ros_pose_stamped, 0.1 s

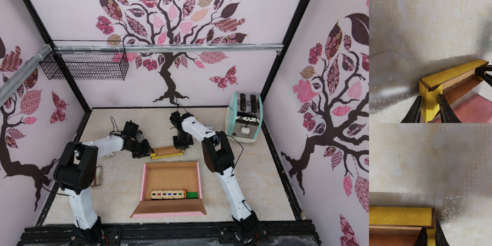R 412 -61 15, -2 6 -100, 15 -99 -6, 8. L 387 110 29, 22 -53 -82, 16 -81 56, 24. Camera -143 -54 879, 65 -2 -76, -3 -100 0
right_pose: {position: {x: 0.4115, y: -0.0608, z: 0.0145}, orientation: {x: -0.997, y: -0.076, z: 0.006, w: 0.031}}
right_gripper: {position: 0.0085}
left_pose: {position: {x: 0.3874, y: 0.1098, z: 0.0287}, orientation: {x: 0.948, y: 0.108, z: 0.082, w: 0.287}}
left_gripper: {position: 0.0236}

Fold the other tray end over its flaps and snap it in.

right_gripper: {position: 0.0000}
left_pose: {position: {x: 0.3865, y: 0.1067, z: 0.0250}, orientation: {x: 0.976, y: 0.095, z: 0.044, w: 0.192}}
left_gripper: {position: 0.0223}
